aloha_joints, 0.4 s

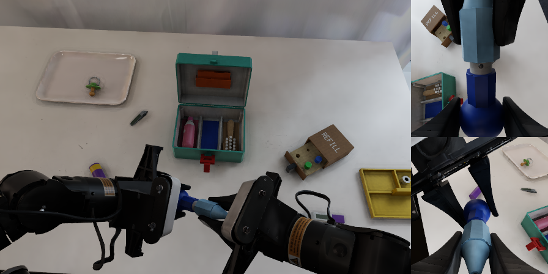R joints 60 59 -38 -9 14 10, 133 3 245, 37 77 -53, 90 -43 0, 25. L joints -46 58 -38 -34 36 86, 161 60 210, 26 -65 -71, -88 14 -45, 37. Camera 6 10 693, 50 2 -87, 5 -100 1
[-0.800, 1.007, -0.660, -0.599, 0.624, 1.504, 0.37, 1.056, 1.036, -0.662, -0.154, 0.244, 0.174, 0.25]

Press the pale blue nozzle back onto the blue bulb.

[-0.800, 1.007, -0.657, -0.599, 0.622, 1.505, 0.00, 1.050, 1.102, -0.668, -0.179, 0.188, 0.200, 0.00]
